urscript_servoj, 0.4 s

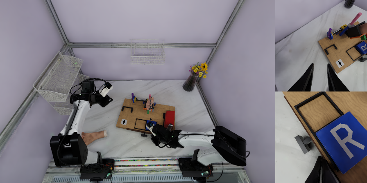R joints 59 81 29 -3 9 13, 182 -51 21, 41 39 -83, 69 -73 0, 0. L joints 5 82 71 -44 30 36, 368 245 216, 53 -47 -70, -67 -74 -1, 34. Camera -119 71 883, 63 -2 -77, -2 -100 1
servoj([1.0242, 1.4222, 0.4997, -0.0496, 0.1535, 0.2205]) # right
rq_move(255) # right
servoj([0.0814, 1.4321, 1.2458, -0.7665, 0.5298, 0.6369]) # left
rq_move(164) # left

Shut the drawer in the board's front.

servoj([1.0335, 1.4030, 0.5052, -0.0641, 0.1664, 0.2304]) # right
rq_move(165) # left
